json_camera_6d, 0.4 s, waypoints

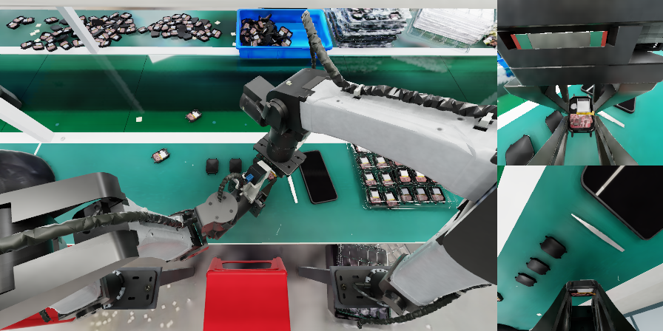R 64 9 512, -3 45 89, 72 63 -29, 36. L 47 29 515, 68 -54 50, 72 64 -28, 37. Camera 562, 1 -42 -91
{"right": {"position": [0.064, 0.009, 0.512], "rotation": [0.693, -0.636, 0.340, 0.721, 0.628, -0.295], "gripper": 0.036}, "left": {"position": [0.047, 0.029, 0.515], "rotation": [0.171, -0.544, -0.822, 0.715, 0.642, -0.276], "gripper": 0.037}}

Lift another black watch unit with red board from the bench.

{"right": {"position": [0.068, 0.006, 0.512], "rotation": [0.693, -0.636, 0.340, 0.721, 0.628, -0.295], "gripper": 0.000}, "left": {"position": [0.035, 0.040, 0.513], "rotation": [0.164, -0.544, -0.823, 0.715, 0.640, -0.281], "gripper": 0.055}}
